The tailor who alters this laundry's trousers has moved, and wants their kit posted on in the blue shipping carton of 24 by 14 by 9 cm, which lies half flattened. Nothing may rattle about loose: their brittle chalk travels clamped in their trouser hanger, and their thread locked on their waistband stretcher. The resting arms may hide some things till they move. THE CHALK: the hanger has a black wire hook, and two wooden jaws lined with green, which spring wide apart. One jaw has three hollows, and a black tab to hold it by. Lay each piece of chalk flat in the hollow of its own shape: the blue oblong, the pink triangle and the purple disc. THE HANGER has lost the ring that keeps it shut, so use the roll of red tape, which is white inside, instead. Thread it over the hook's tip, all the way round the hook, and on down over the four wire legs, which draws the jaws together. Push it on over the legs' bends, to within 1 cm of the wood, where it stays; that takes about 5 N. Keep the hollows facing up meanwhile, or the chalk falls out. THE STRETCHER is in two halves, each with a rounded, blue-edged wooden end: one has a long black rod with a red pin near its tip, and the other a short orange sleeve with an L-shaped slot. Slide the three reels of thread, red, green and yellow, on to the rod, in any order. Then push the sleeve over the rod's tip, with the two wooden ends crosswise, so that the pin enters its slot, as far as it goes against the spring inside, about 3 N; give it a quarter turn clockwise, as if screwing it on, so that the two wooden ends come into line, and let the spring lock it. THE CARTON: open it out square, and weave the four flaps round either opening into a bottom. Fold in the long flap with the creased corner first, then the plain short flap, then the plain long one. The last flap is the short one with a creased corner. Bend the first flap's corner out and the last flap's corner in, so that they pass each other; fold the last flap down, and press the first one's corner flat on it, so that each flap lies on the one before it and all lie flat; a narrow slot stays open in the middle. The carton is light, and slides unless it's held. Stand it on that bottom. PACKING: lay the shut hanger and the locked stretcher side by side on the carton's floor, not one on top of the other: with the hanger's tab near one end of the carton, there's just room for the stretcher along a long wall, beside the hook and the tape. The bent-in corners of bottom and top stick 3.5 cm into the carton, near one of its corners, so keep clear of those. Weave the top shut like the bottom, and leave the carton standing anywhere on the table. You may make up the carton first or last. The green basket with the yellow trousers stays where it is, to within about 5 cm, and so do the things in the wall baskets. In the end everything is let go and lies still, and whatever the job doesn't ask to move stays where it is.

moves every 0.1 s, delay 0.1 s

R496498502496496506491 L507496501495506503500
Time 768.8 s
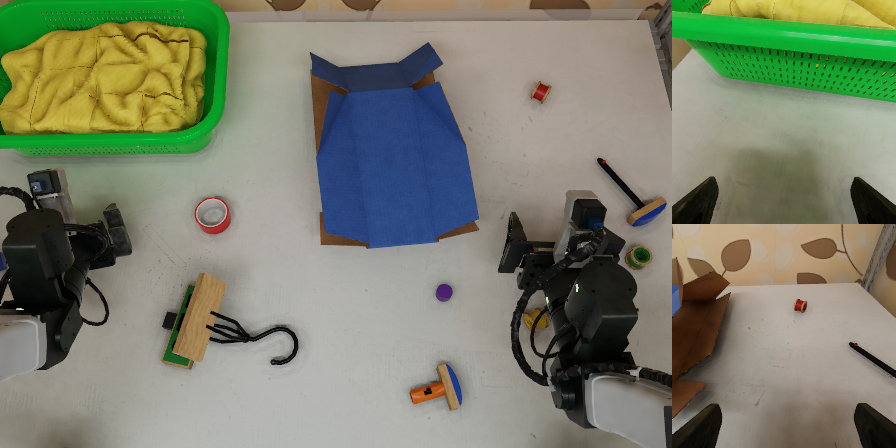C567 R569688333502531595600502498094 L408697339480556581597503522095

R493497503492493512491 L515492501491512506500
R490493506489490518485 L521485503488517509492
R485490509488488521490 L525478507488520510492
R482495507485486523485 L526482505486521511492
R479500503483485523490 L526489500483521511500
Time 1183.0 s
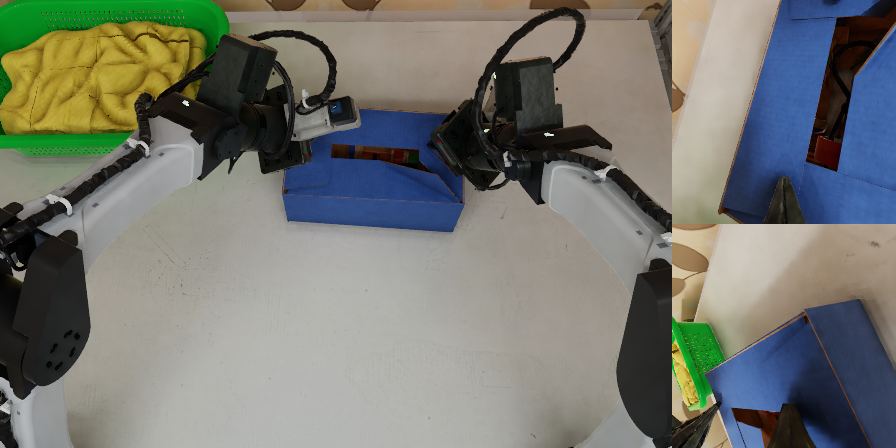C567 R530683359454574549560567455000 L493683362556573539517535408000

R505470492501502493500 L497533488490500506500
R504456488504501493500 L497533488490500506500
R504457491505501495500 L497533488490500506500
R503452486511500493500 L497533488490500506500
R503455480514499491500 L497533488490500506500
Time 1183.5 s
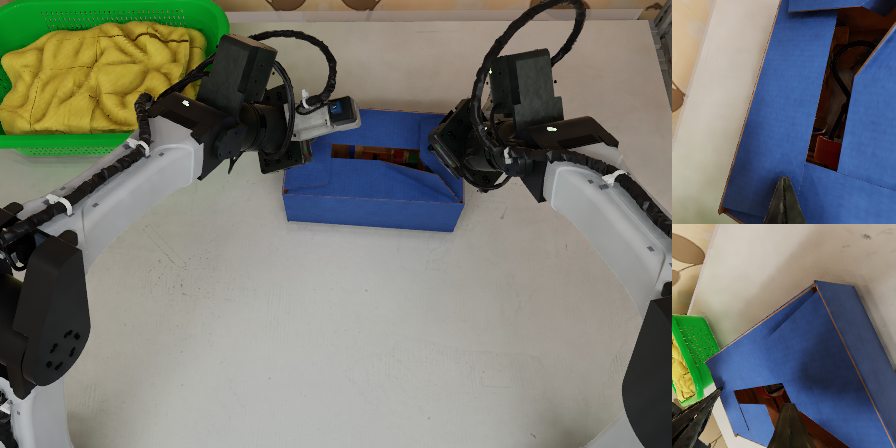C567 R530677355457577547564563455000 L493683362556573539517535408000

R503465480511499491500 L497533488490500506500
R502475473512499489500 L497533488490500506500
R502484470513499486500 L497533488490500506500
R499494462515498483500 L497533488490500506500
R496491465519498483500 L497533488490500506500
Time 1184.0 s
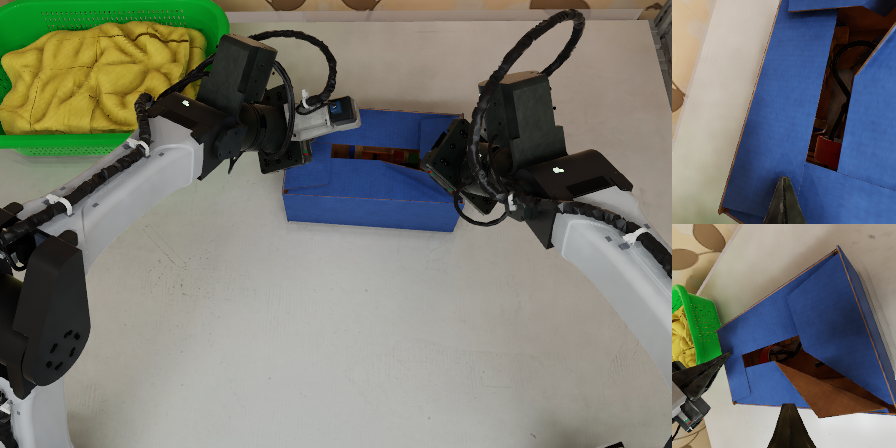C567 R526670340462576552575558470000 L493683362556573539517535408000

R501487482518501488500 L497533488490500506500
R507493501514504493500 L497533488490500506500
R511499515511506496500 L497533488490500506500
R511507516508506498500 L497533488490500506500
R510512515507506499500 L497533488490500506500
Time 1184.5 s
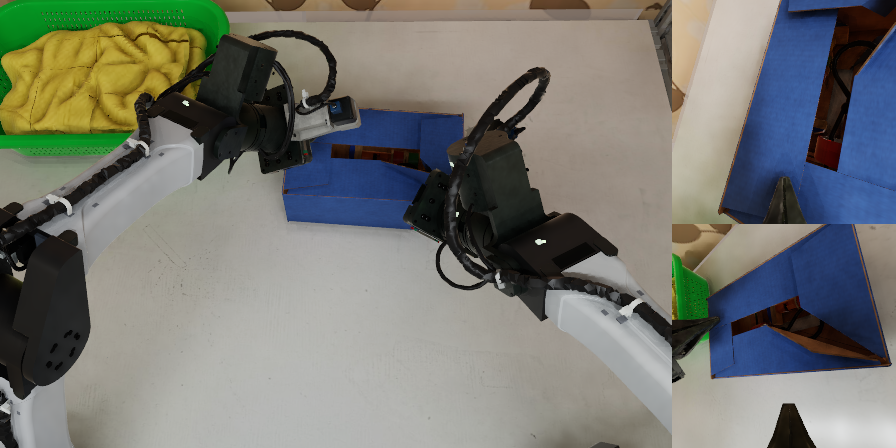C567 R524674333466574558582554479000 L493683362556573539517535408000

R511510519506505499500 L497533488490500506500
R513505523506505499500 L497533488490500506500
R516494529507505500500 L497533488490500506500
R517487530507504500500 L497533488490500506500
R517488531506503500500 L497533488490500506500
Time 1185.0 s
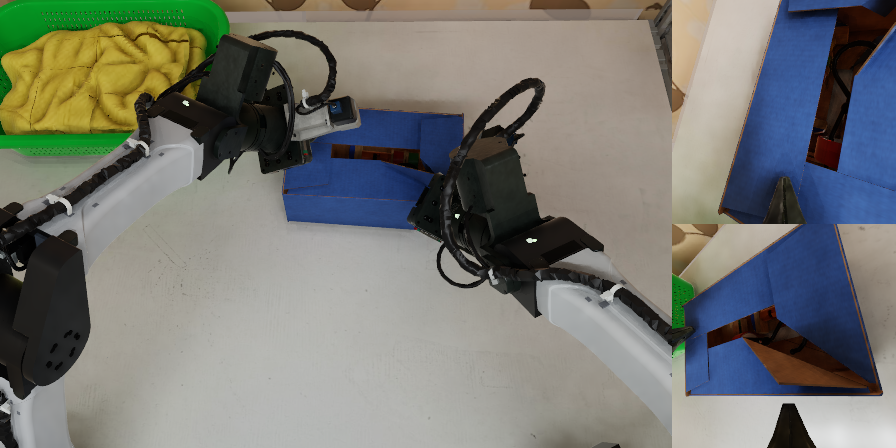C567 R527680336469574559582552477000 L493683362556573539517535408000

R515487533506502501500 L497533488490500506500
R512492532507502501500 L497533488490500506500
R511496529507502501500 L497533488490500506500
R509502524507502501500 L497533488490500506500
R509509520506503500500 L497533488490500506500
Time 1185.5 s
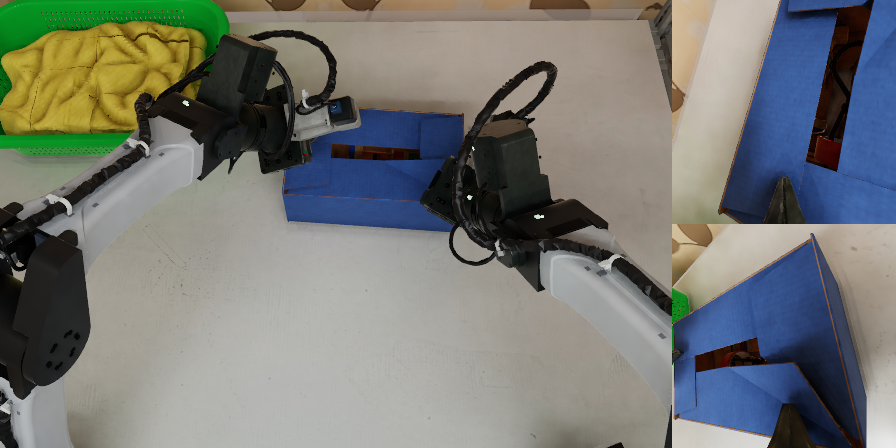C567 R530682343468573560582553478000 L493683362556573539517535408000

R509509515504504499500 L497533488490500506500
R511510510502504498500 L497533488490500506500
R513510505500505497500 L497533488490500506500
R513509503499505497500 L497533488490500506500
R518492499498505497514 L496516490490500506500
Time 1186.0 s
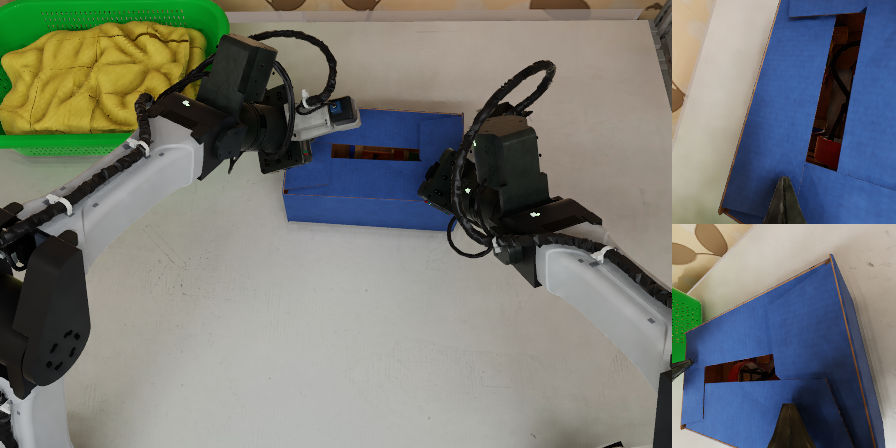C567 R529682347465569564581557483000 L493683362556573539517535408000

R522474496498505497507 L495498491490500506500
R532459486498505496534 L493481492491500506514
R540446478499505497527 L491464494494499504508
R541435473502504498540 L484451491498500502535
R540435471502503499535 L477443485501500500527
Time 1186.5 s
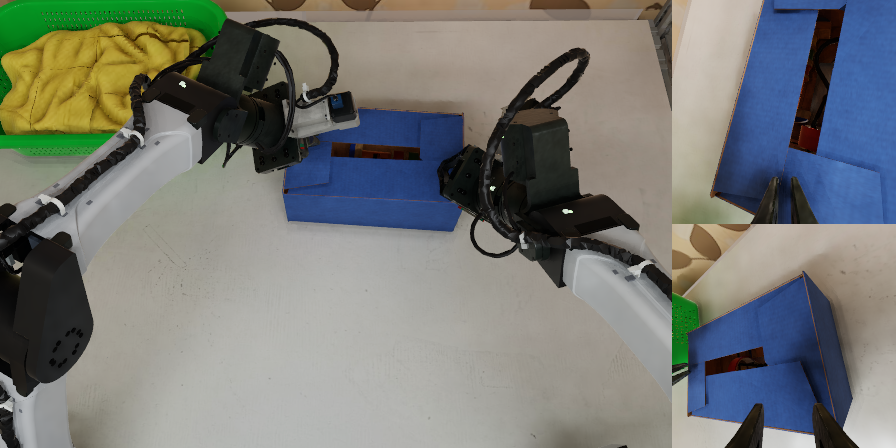C567 R539671342469571563581555479047 L491679358551581529515525404020

R527456478500501499523 L476445484503500500540
R515477485499501498506 L480444489506500498533
R506492492 L487453493507501497522
R506494496 L491464496506501497506
R505490499 L493469498506501497500
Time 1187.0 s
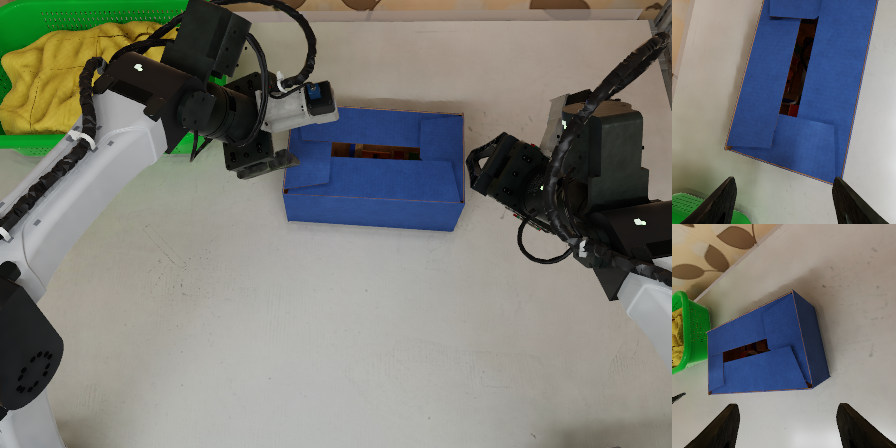C567 R544662337469572563581554478069 L484669352549583528516523404069

R505489501 L494470499506501497500
R505488501 L495469500507501496500
R505488502502502500500 L495469500507501496500
R505488502503502500500 L495469500507501496500
R505487502503502500500 L496471500507501496500
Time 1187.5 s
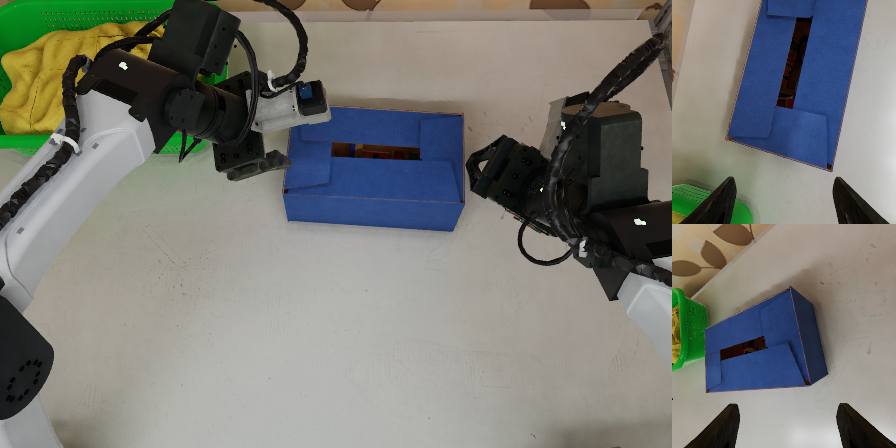C567 R544663336469572562582553478070 L482665350549583528516523404069

R504487502503502500500 L498474501506502496500
R505487503503502500500 L499476503506502496500
R505487503503502500500 L500477504506502496500
R505487503503502500500 L501476505507501496500
R505487503503502500500 L502476505507501495500
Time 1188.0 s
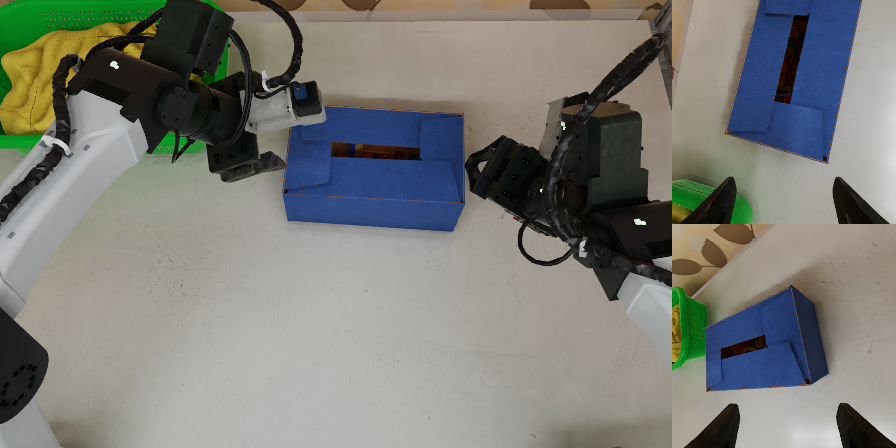C567 R544663336469572562582553478070 L481665349548583527516522404069

R505487503503503500500 L502476506507501495500
R504488503503502500500 L502476506507501495500
R504487503503502500500 L502476506507501495500
R504487503503502500500 L502476506507501495500
R504487503503502500500 L502475505507502495500
R504487503503502500500 L502477505507501496500
R504487503503502500500 L503479505507501496500
R504489503503502500500 L504483506506501497500
R504491502503502500500 L504485506505501497500
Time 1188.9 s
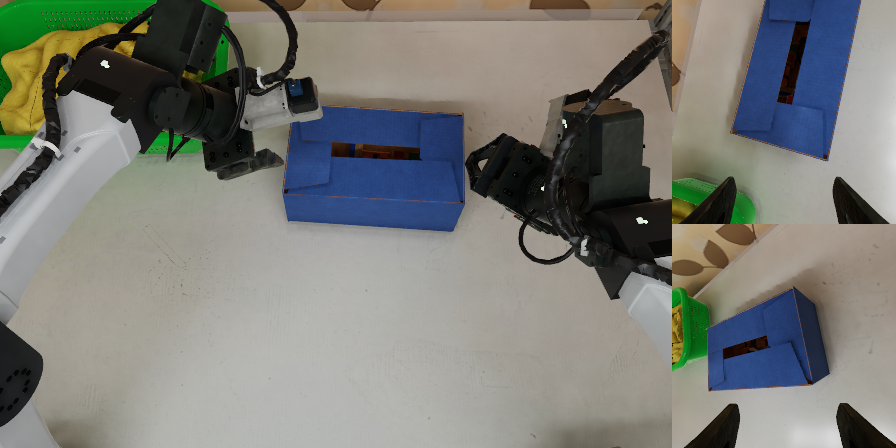C567 R544662336469572562582554479070 L480662348549582529516524404069

R504492502502502500500 L504486506505501497500
R504492502502502500500 L504486506505501497500
R504492502502502500500 L504486506505501497500
R504492502503502500500 L504486506505501497500
R504492502502502500500 L504487506505501497500
R504492502502502500500 L503487505505501497500
R504492502502502500500 L502489504504501498500
R504493501502502500500 L502490504503501498500
R504493501502502500500 L501491503503500499500
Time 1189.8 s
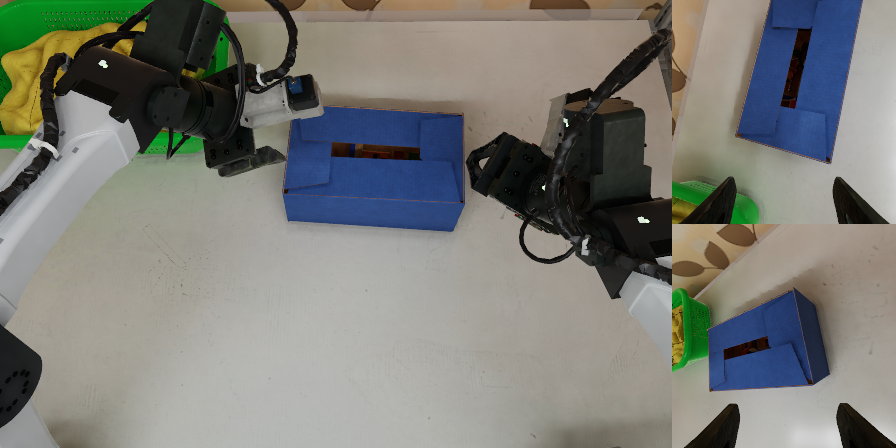C567 R544661337469572562582554479070 L481661349551581530516525405069

R503494501 L501491503
R503494501 L501493503
R503494501 L501493503
R503494501 L501493503
R502495501 L501493503
R502495501 L501493503
R502495501 L500494502
R502496501 L500496502
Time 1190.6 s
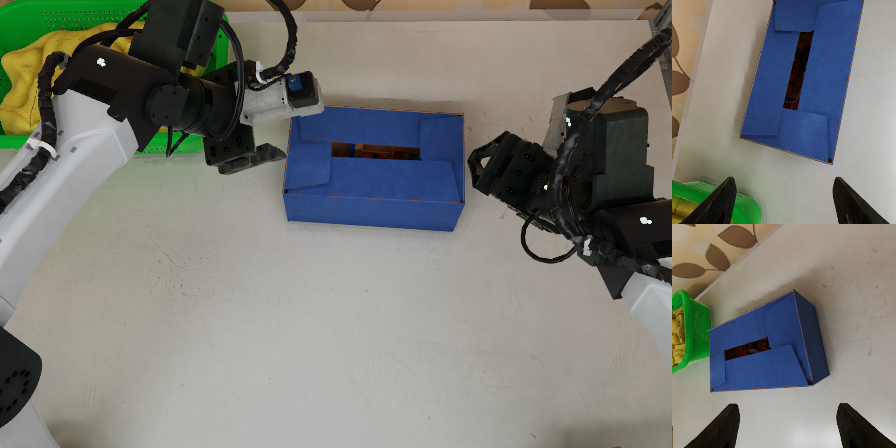C567 R545661337469572563581554479070 L481660350551580531516526405069

R502496501 L500497501
R502496501 L500498501
R502496501
R502496501
R502497501 L500498501
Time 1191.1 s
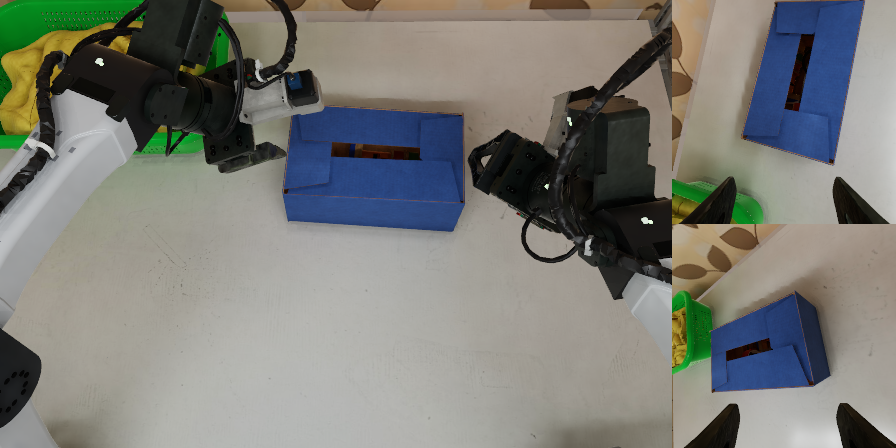C567 R545660337469571563581554479070 L481659350552580531516527405069

done
